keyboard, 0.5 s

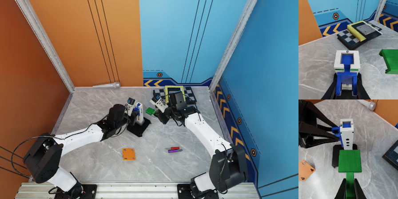R 36 683 470, -62 67 42, 58 2 82, 12. L -82 708 505, 50 43 75, 83 0 -55, 29. Camera 896, 0 77 64, 100 0 0

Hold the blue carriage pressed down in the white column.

R> a1 x12 L> f1 s1 x6
